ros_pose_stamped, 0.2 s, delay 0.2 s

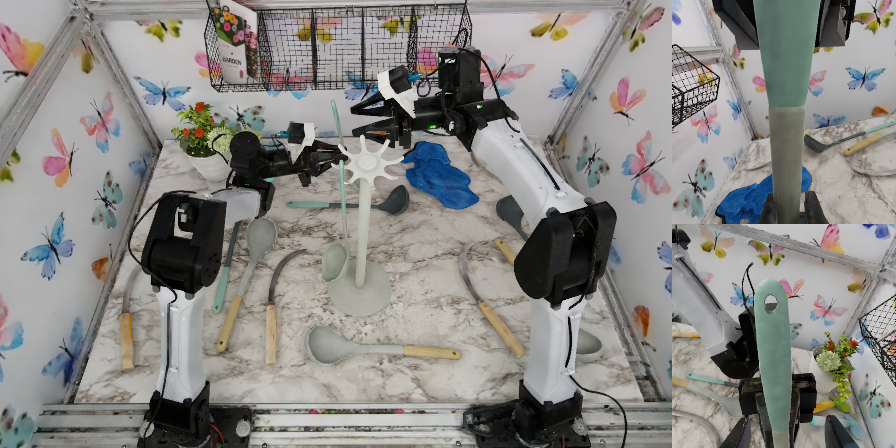R 452 -3 347, 1 99 -14, 97 2 24, 42. L 472 30 246, 8 -99 11, -96 -11 -27, 12. Camera -106 31 835, 56 1 -83, 0 -100 -2
right_pose: {position: {x: 0.4516, y: -0.0026, z: 0.3468}, orientation: {x: -0.467, y: -0.592, z: -0.520, w: 0.401}}
right_gripper: {position: 0.0425}
left_pose: {position: {x: 0.4725, y: 0.0299, z: 0.2463}, orientation: {x: 0.425, y: -0.514, z: 0.611, w: 0.427}}
left_gripper: {position: 0.0124}

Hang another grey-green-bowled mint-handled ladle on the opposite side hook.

right_pose: {position: {x: 0.4479, y: 0.0219, z: 0.3446}, orientation: {x: -0.451, y: -0.601, z: -0.515, w: 0.413}}
right_gripper: {position: 0.0439}
left_pose: {position: {x: 0.4724, y: 0.0299, z: 0.2463}, orientation: {x: 0.425, y: -0.514, z: 0.610, w: 0.427}}
left_gripper: {position: 0.0000}
